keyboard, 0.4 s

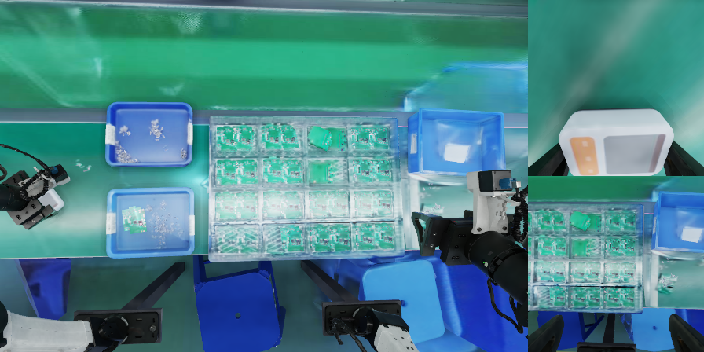R 347 503 -20, -3 90 44, 100 2 3, 94. L -506 798 11, 2 100 -5, 63 -5 -77, 77. Camera 816, 7 99 10, 100 -7 0

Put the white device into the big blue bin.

R> a37 f20 w6 i5 q8 j5 L> d20 r32 w1 i5 q5 l1 x40
